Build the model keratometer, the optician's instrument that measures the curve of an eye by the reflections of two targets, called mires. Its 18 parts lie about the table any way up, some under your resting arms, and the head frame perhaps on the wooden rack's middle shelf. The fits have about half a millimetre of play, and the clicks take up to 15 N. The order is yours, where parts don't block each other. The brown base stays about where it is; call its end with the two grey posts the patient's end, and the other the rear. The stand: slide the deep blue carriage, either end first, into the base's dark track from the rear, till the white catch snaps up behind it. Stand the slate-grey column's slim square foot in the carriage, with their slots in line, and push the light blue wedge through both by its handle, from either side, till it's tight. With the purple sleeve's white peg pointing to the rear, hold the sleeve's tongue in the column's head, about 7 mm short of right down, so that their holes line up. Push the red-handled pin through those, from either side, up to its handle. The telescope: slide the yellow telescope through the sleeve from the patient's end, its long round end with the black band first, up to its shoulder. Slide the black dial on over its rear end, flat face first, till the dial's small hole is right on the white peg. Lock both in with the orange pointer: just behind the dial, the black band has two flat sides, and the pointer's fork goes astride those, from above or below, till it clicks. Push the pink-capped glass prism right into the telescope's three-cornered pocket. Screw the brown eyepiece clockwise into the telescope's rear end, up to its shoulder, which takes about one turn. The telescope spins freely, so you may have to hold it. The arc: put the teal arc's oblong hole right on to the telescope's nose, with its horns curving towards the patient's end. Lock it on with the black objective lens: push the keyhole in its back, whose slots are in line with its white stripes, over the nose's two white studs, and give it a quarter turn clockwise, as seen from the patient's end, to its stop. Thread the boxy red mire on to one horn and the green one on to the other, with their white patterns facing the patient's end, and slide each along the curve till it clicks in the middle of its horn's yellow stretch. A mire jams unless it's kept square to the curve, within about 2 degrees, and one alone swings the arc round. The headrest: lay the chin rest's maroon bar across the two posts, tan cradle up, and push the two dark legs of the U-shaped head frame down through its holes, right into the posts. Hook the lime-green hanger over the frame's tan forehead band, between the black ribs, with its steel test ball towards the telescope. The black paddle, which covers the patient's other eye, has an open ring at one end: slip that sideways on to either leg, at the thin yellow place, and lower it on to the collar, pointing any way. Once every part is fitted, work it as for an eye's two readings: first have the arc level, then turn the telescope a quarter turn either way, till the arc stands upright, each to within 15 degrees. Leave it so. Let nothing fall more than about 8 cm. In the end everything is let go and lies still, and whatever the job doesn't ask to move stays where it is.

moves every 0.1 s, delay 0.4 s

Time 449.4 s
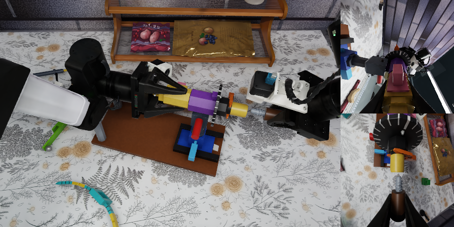C553 R549604325462585536525472593026 L507603334596499473506403525038

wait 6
R498501498498500501490
R496501498496500502490
R497500499497500502490
R497498500
R497495501
R497494502
R497494502
R497494502
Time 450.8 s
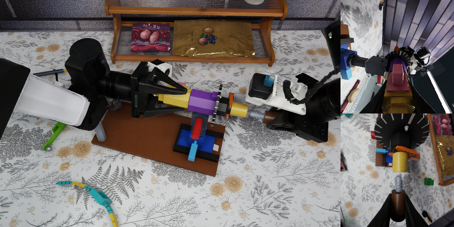C553 R549606324462586533525475594026 L507603334596499473506403525038

R498495502
R498495502
R499497502
R499498501
hold
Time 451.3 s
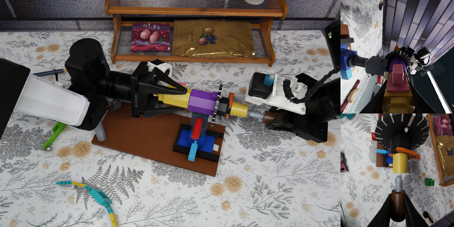C553 R548605324461586532525476594026 L507603334596499473506403525038

hold
R499501501
hold
R498501501
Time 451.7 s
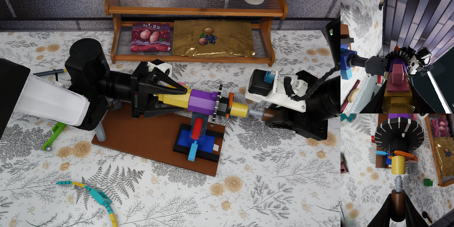C553 R548604325460586533526475593026 L507603334596499473506403525038

R499500502
R498500502
R497499503
R497499501
R498500501
R500499501
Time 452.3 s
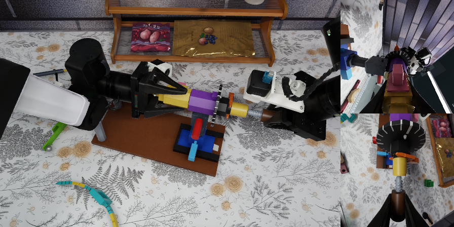C553 R547604324460586533525476594026 L507603334596499473506403525038

R500497501
R501497502
R501496503
R502497504
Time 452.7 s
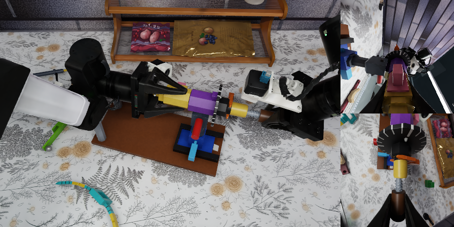C553 R546604324460586532525477594026 L507603334596499473506403525038

R502497505
R502499505
R501500504
R499501502
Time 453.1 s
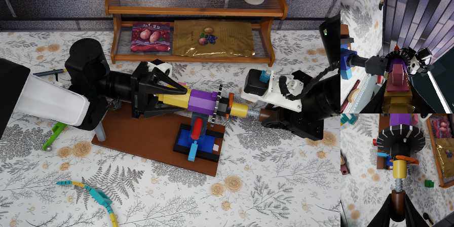C553 R546604324460586532526476594026 L507603334596499473506403525038

R497501501
R496501502
R496501502
R497501503
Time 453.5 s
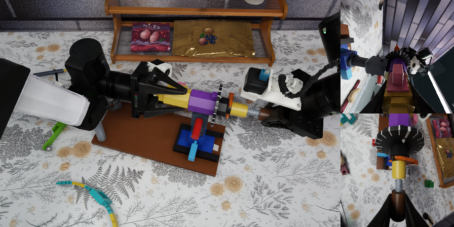C553 R546604325460586532526477594026 L507603334596499473506403525038

R498501503
R499501503
R500501503
R500501503
R500501503
